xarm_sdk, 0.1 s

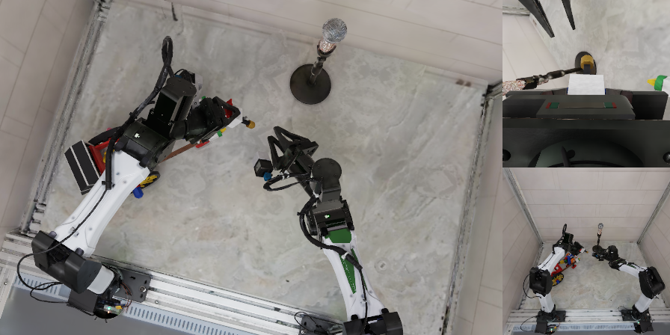R 441 -22 210, 62 73 -30, -63 23 -74, 29. L 451 91 235, 45 -58 -67, -41 53 -74, 44. Camera 236 -15 1139, 13 3 -99, 24 -97 0
right.set_servo_cartesian([441.4, -21.7, 209.7, -112.2, 37.1, -54.0])
right.set_gripper_position(275)
left.set_servo_cartesian([451.0, 90.8, 235.0, -132.3, 0.2, -142.3])
left.set_gripper_position(412)

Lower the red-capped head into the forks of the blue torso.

right.set_servo_cartesian([434.9, -24.6, 216.9, -111.3, 37.1, -52.8])
right.set_gripper_position(274)
left.set_servo_cartesian([445.9, 118.3, 250.0, -140.1, 16.9, -158.1])
left.set_gripper_position(295)
